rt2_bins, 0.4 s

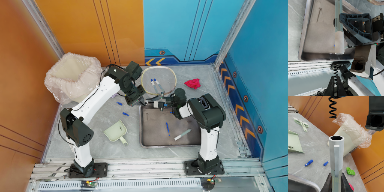R 341 -21 152, 8 100 0, 74 -6 67, 14. L 273 1 237, -9 -48 -87, 42 -82 40, 5. Camera -120 -8 912, 55 1 -84, -2 -100 -2

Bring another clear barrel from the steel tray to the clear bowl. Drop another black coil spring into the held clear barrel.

0 128 128 128 128 128 128 255 127 127 128 128 128 128 255
